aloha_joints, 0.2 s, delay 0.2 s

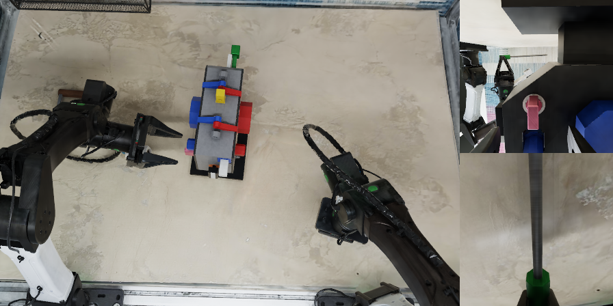R joints 20 74 43 -59 -2 37, 171 -234 63, -4 1 -100, -28 -96 0, 15. L joints -6 113 67 -42 75 -90, 322 110 114, -9 -96 -26, 100 -9 1, 53. Camera 33 -11 1002, 30 0 -95, 3 -100 1
[-0.102, 1.978, 1.161, -0.739, 1.301, -1.573, 0.56, 0.354, 1.300, 0.748, -1.036, -0.028, 0.644, 0.16]

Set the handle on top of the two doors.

[-0.102, 1.978, 1.161, -0.739, 1.301, -1.573, 0.56, 0.289, 1.482, 0.894, -0.997, -0.028, 0.630, 0.00]
